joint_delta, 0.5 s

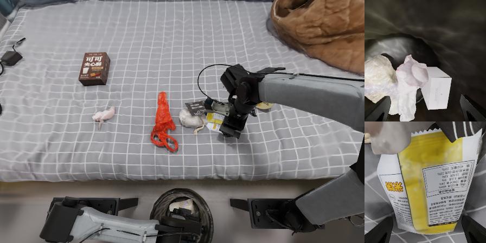R joints 24 106 65 -48 0 -40, 293 -178 570, 1 0 -100, 91 -42 1, 92. L joints -101 194 91 24 15 1, -104 2 128, -29 -12 -95, -94 25 25, 91. Camera 57 -3 1113, 41 1 -91, 0 -100 -1

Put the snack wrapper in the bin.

R497502473514499507501 L500442425522496501501
